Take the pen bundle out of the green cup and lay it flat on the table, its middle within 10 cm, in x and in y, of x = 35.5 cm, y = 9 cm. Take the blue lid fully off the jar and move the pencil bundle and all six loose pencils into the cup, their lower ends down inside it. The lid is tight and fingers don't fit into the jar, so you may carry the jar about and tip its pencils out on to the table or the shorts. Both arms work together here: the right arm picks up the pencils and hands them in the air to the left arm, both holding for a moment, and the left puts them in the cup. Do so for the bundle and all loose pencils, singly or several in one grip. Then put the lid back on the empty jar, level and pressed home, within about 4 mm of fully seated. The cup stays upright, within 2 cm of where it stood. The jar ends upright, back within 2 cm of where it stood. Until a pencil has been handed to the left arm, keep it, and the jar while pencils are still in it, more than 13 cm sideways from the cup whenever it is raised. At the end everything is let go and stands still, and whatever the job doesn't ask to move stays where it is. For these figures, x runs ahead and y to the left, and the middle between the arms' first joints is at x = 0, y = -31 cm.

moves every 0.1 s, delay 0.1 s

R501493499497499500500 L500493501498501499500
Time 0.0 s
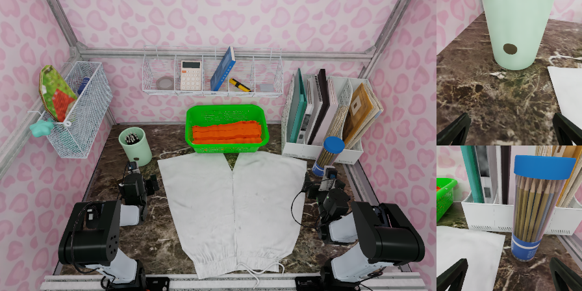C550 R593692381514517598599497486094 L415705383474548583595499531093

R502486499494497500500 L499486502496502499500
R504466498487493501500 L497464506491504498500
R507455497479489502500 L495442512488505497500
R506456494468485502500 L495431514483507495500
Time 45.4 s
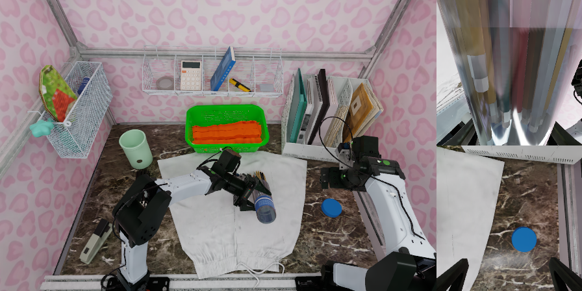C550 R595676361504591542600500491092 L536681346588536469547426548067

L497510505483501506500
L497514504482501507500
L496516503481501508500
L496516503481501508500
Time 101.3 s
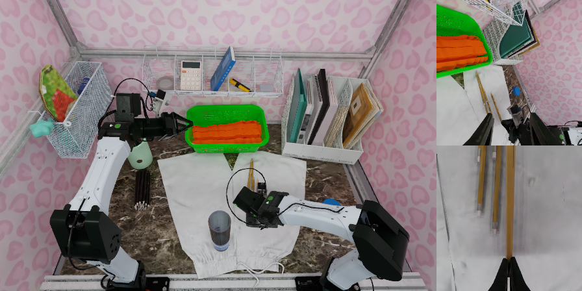C550 R532708342505594534600498491005 L474631386586533539548422460042

R495486506504500503495
R495486506504501503495
R495486506504501503495
R495486506504501503495
R494486506504500503495
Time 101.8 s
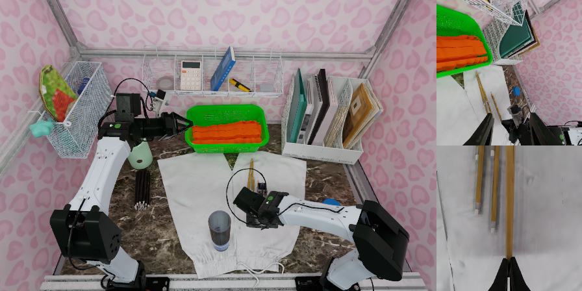C550 R533708342505594534600498491005 L474631386586533539548422460042

R494486506504500503495
R494486507504500503495
R494486507504500503495
R494486507504500503495
R494486507504500503495
R495486506504500503495
R495488505503500503495
R498492503502500502495
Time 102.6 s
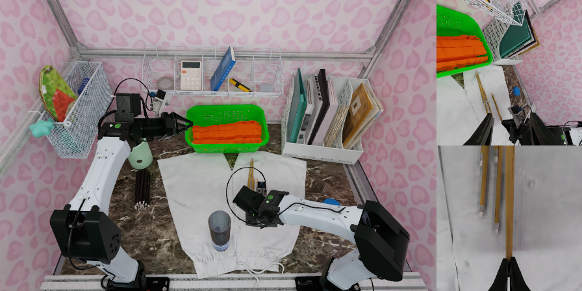C550 R531706343504593536600500491005 L474631386586533539548422460042

R499495502
R499496502
R499496502
R499496502
R499496502
R499496502
R499496502
R499496502
R500498501
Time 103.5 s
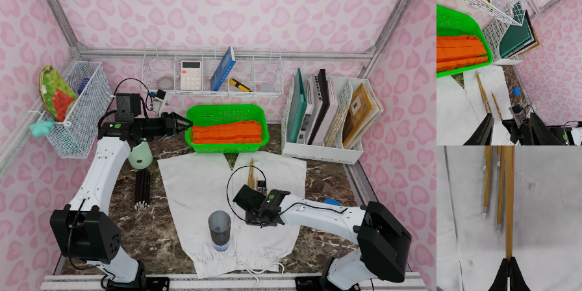C550 R531705344503593536600501491005 L474631386586533539548422460042

hold
hold
hold
R500491503
R499482506
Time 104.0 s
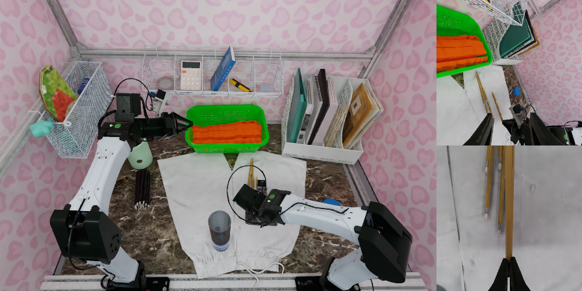C550 R531704344503593536600501491005 L474631386586533539548422460042

R492463515504495501495
R487451522508490502495
R482449528514482504495
R479454531518475505495
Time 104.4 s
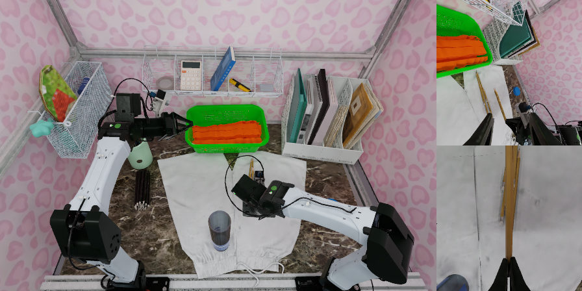C550 R526690350495590544600506499005 L474631386586533539548422460042

R475462533521470505495
R468463537523468507495
R462463538524466508495
R458462537525464510495
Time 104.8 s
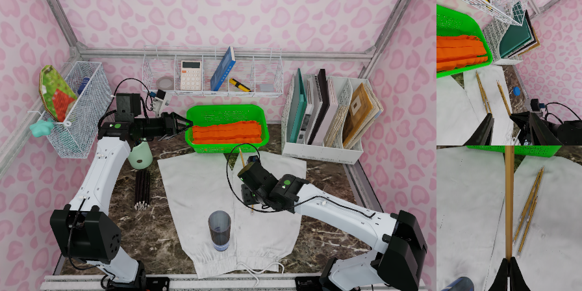C550 R520678360478579558596508526005 L474631386586533539548422460042

R456461535525463511495
R454460534526462511495
R456462529525465511495
R458465526523467511495
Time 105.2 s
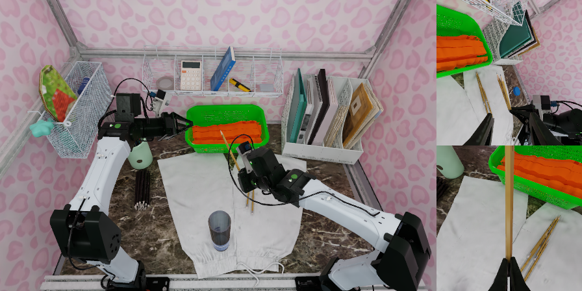C550 R512667370454562563583506555005 L474631386586533539548422460042

R463474519518473509495
R469480514513479507495
R475483508510485506495
R481485505507489506495
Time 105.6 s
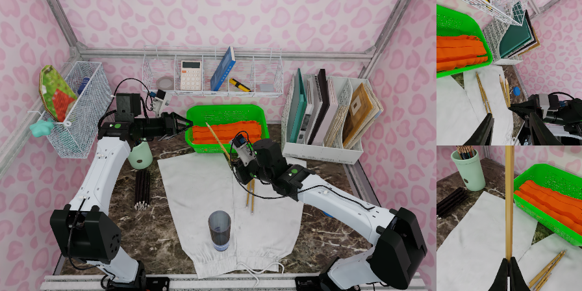C550 R506662375440553560571501570005 L474631386586533539548422460042

R486490505505492505495
R488493505504494505495
R489493505503495505495
R489494504503496505495
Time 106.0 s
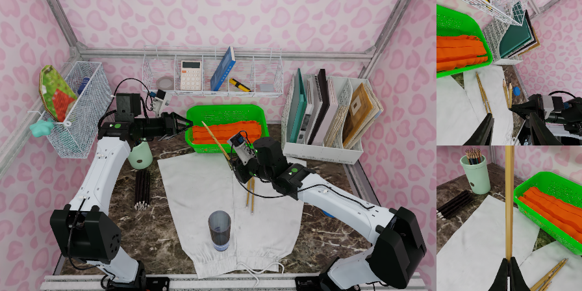C550 R505661375438551559569500572005 L474631386586533539548422460042

R489495504502496504495
R490495505502496504495
R490495504502496504495
R490496504502496504495
R490496504502496504495
R490496504502496504495
R490496504502496504495
R490496504502496504495
R491496504502497503495
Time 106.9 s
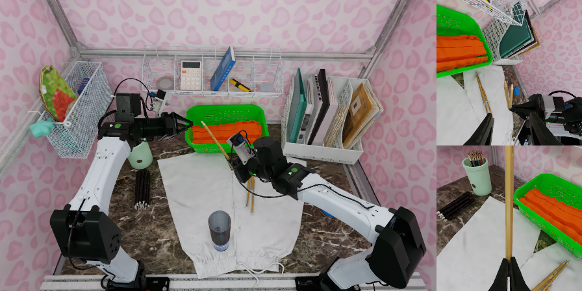C550 R503661375436550559568501574005 L474631386586533539548422460042

R494496503502498503495
R496495502
R498496501
R499498501
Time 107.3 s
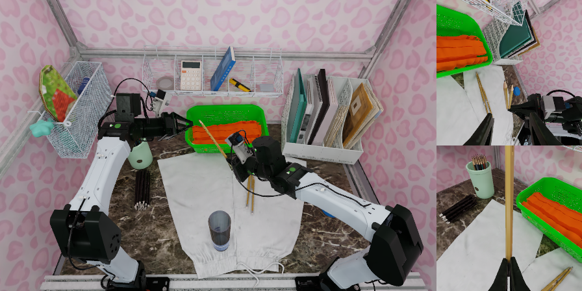C550 R502660376434548558567501575005 L474631386586533539548422460042

hold
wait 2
L506503503
L512505506
L520509511
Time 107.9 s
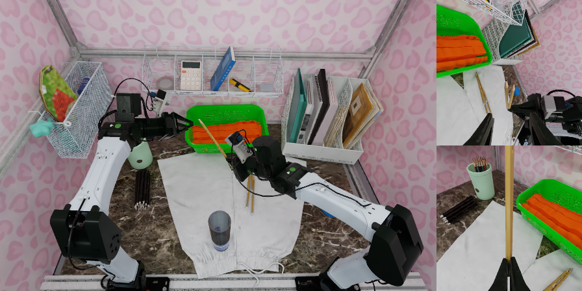C550 R502659376434547558566501575005 L475631386587532538547422459042

L524513516
L524516520500497501500
L524518521500496501500
L518516520500495501500
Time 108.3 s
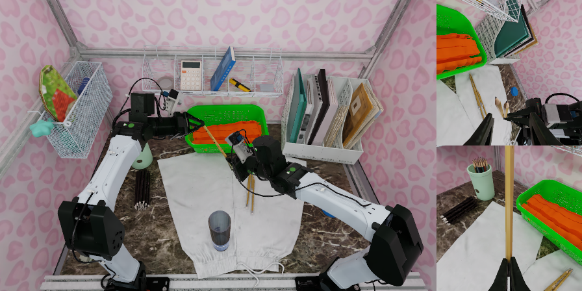C550 R502659376434547558566501575005 L485633389588531535545422457042

L513515517499495501500
L505512513499495501500
L500510510499495501500
L498508507499496501460
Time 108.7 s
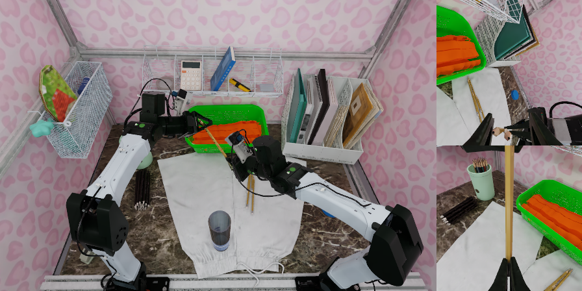C550 R502659376434547558566501575005 L489635392588531537545422458042

L498509506499496501460
L498509504499497501481
R500503498 L500507502499499500491
R500503498 L500507501498499501491
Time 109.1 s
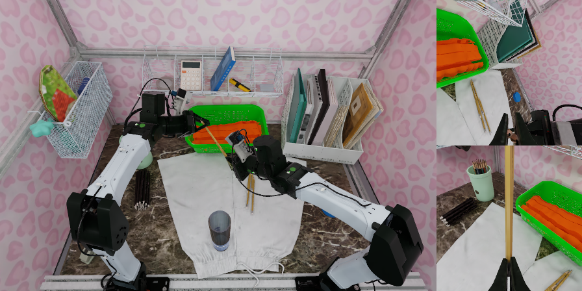C550 R502659376434546559567501575005 L488635393587532539547422458009

R500503498 L500507501498499500491
R500503498 L500507501
R500503498 L500507501
R500503498 L500507501
R500503499 L500507501
R501503499 L500507501
R501502500 L500506501
R500501500500500500525 L500504501
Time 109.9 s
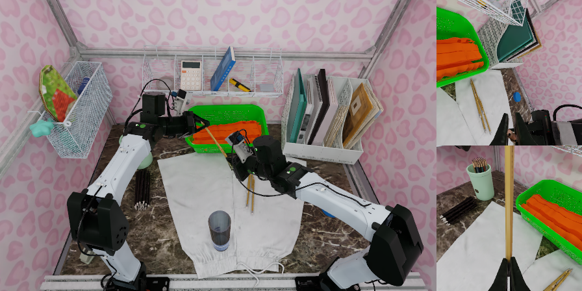C550 R502659376434547558567501575005 L488636393587532538547422459008

R499500500500500500525 L499503501
R499500500500500500518 L499503501
L499503501
L499503501
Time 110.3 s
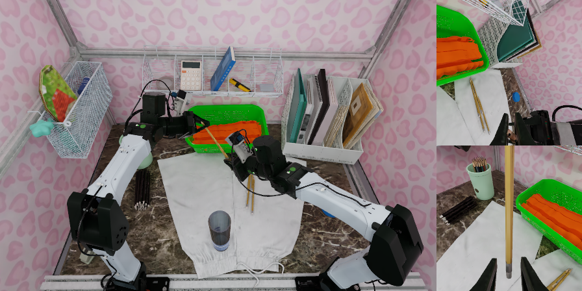C550 R502659376434547558567501575029 L488636393587532538547421460008

L499503501
R505496495 L499503501
R511492491 L499502501
R523488480498502499500 L491498501502496504492
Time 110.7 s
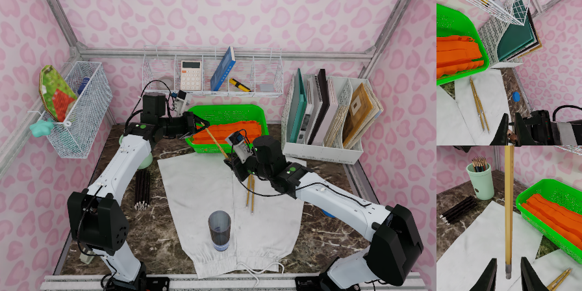C550 R502660376434548558567501575029 L488637393587532538547421461008

R534482469497504499500 L482494502503493508492
R535495470492513497507 L460487502505486515492
R531514476486522495507 L441477501508480522492
R525538484479529492508 L421469504511475527492
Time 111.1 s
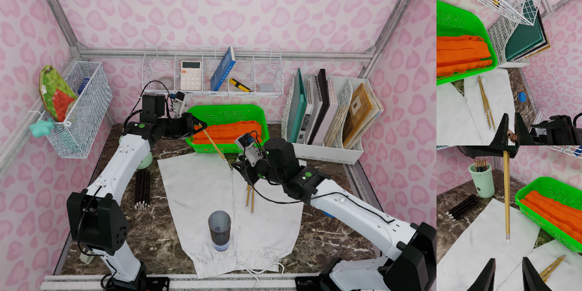C550 R511654368438550561572504569035 L481639396579541546558427466008

R522552486475532490505 L413468503512473530492
R524553489475534489507 L410477506511473531492
R526547491477536489505 L409490509508473531492
R525538491479536491507 L408497513506474530492
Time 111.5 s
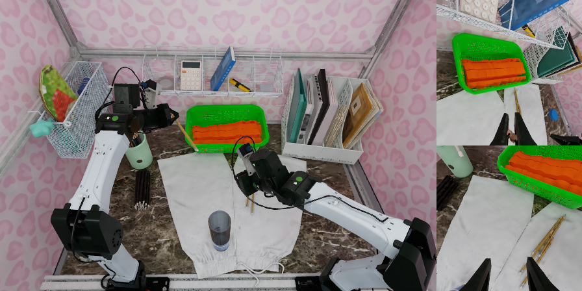C550 R514672363462572558589510545044 L456632400550552569583449478008

R525534490480537491505 L408496514507474530492
R525535488480536491507 L409492517508475530492
R525536487480535490505 L410493519508475530492
R524532486483531491506 L419491520508478527492
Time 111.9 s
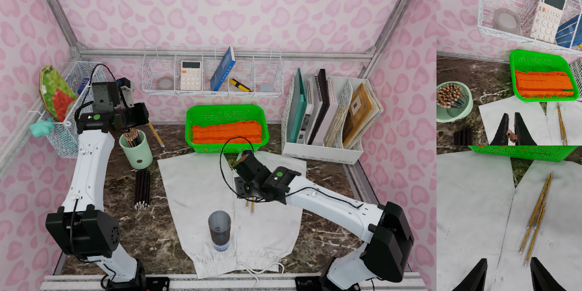C550 R518684361486586549599509512053 L429634405515558580597475499008

R522525487486527491500 L428489519508480525492
R518516489490521493500 L447487514507485519492
R514509491493516494500 L461484510507489515492
R512504493496510495500 L475484505506493510492
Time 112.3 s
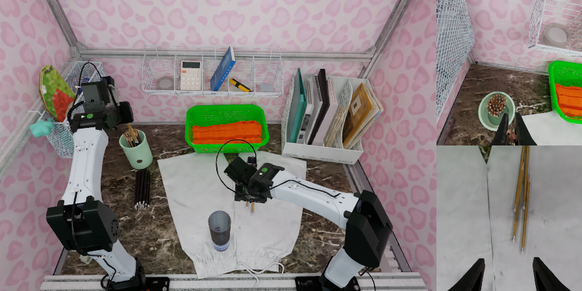C550 R522691358500593538599504489056 L413636410492556583599493514008

R510500495498506496500 L483485503505495507492
R508499497500503496500 L488488501503497505492
R507498498500502496500 L491490501502497503492
R506498498500502496500 L492491500502498503492
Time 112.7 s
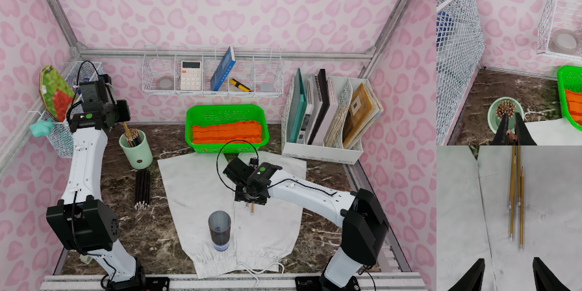C550 R523692358502593537599504485056 L410634411488553584599496516008

R506498498500501496500 L492491500502498502492
R506498498500501496500 L493490500502498502492
R506498498500501496500 L493490500502498502492
R506498498500501496500 L493490500502498502492
R506498498501501496500 L493490500503498502492
R506499498501501496500 L493489500503498502492
R506499499501500496500 L493490500502498502492
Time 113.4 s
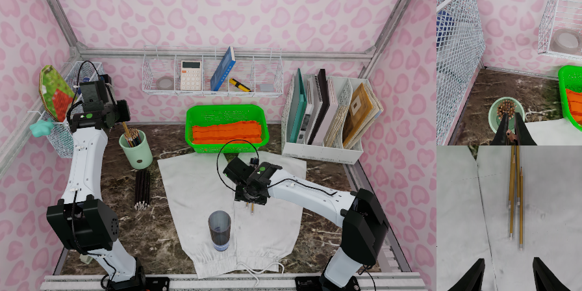C550 R523692357502593536599504484056 L410634411488553584599497516008

R506499498501500496500 L494490500502498502492
R506499498500500496500 L494490500502499502492
R507499498500500496500 L495492499
R507499498500500496500 L495492499
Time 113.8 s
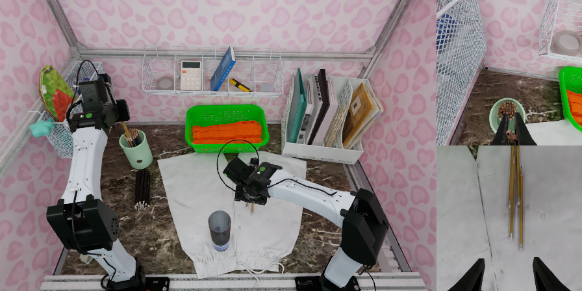C550 R523692357502593536599504484056 L409634411487553584599497517008

R507499498500500496500 L495493499
R506499498500500496500 L496492499
R506499498500500496500 L496492499
R506499498500501496500 L496492499
R506499498500501496500 L496492499
R506498498501500496500 L496492499
R506499499501500496500 L496493499
R506499499501500496500 L498496499
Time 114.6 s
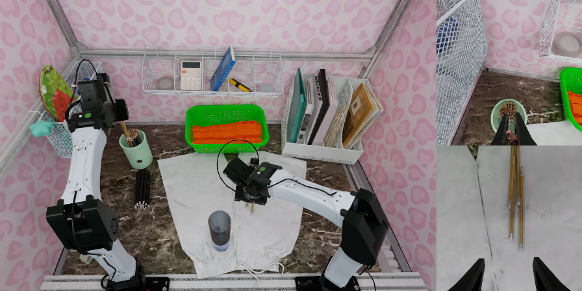C550 R523692357502593536599504484056 L409632411487552584599498517008

R506499498500500496500
R507499498500500496500
R507499498500500496500
R506499498500500496500 L494504499
R506499498500501496500 L489508499
R506499498500501496500 L485517499
R506499498501500496500 L485526500
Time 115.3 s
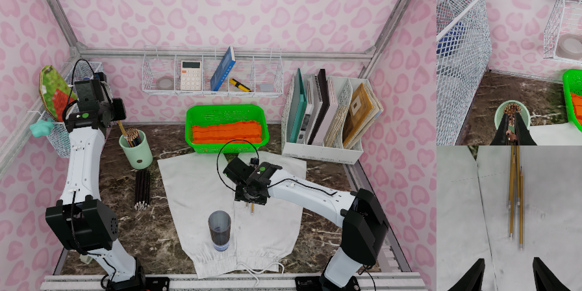C550 R523692357502593536599504484056 L404634411484552584598499519008

R506498499501500496500 L494532499
R506499498500500496500 L501530500502502499492
R507499498500500496500 L505529499504502500492
R506499498500500496500 L506533497504502500492
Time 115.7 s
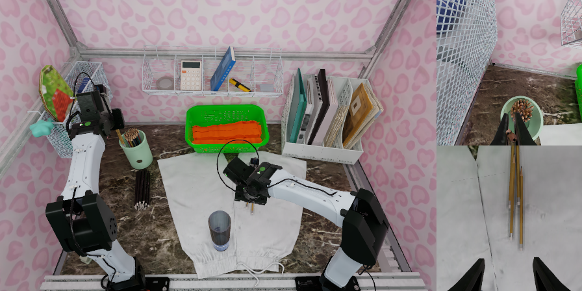C550 R523692357502593536599504484056 L401644412483551584598500520008

R506499498501500496500 L506552498
R506499498500501496500 L506569498497502498492
R506499498500500496500 L505563499497502498492
R506499498500500496500 L504548501
